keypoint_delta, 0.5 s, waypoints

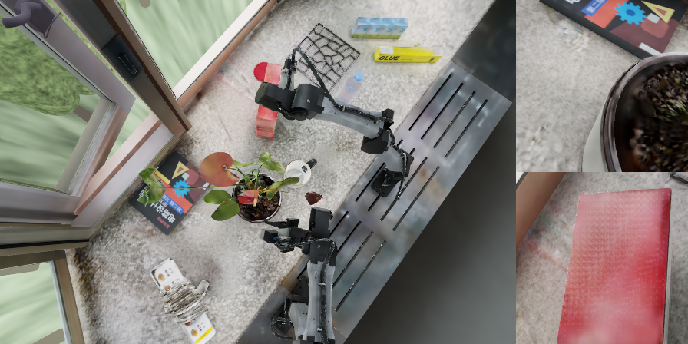R 60 920 446, -19 73 66, 95 30 -6, 92. L 35 978 3, -80 55 24, 17 -18 97, 32. Camera 1168, 0 98 19, 100 0 0

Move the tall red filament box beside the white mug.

R482544509512513502524500490 L476516533474484469494490460
